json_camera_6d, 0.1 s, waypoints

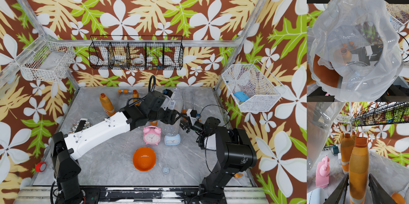R 148 89 778, -83 -42 37, 56 -65 52, 46. L 97 56 656, 71 4 71, 67 27 -69, 73. Camera 800, 0 -63 -78
{"right": {"position": [0.148, 0.089, 0.778], "rotation": [-0.023, -0.637, -0.771, 0.562, -0.646, 0.517], "gripper": 0.046}, "left": {"position": [0.097, 0.056, 0.656], "rotation": [0.214, -0.963, -0.162, 0.673, 0.266, -0.690], "gripper": 0.073}}

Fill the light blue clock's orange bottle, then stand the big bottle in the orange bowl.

{"right": {"position": [0.148, 0.090, 0.779], "rotation": [-0.027, -0.639, -0.769, 0.565, -0.644, 0.515], "gripper": 0.075}, "left": {"position": [0.099, 0.025, 0.640], "rotation": [0.192, -0.933, -0.306, 0.686, 0.350, -0.638], "gripper": 0.060}}
